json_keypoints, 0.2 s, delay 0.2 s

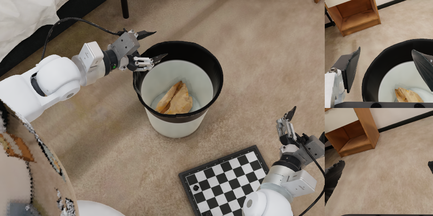R 669 -69 315, 96 23 -16, 16 -92 -37, 101. L 526 348 373, 94 -15 -32, -23 -94 -25, 68. Camera 122 -76 1142, 32 32 -89, 71 -70 0
{"right": {"points": [553.8, -96.0, 333.9, 659.7, -13.3, 337.2, 678.6, -124.2, 292.7]}, "left": {"points": [413.8, 366.1, 410.9, 515.8, 306.7, 362.0, 536.4, 389.5, 383.7]}}

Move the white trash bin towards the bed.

{"left": {"points": [384.3, 299.3, 415.4, 455.4, 245.7, 325.5, 496.5, 307.6, 357.4]}}
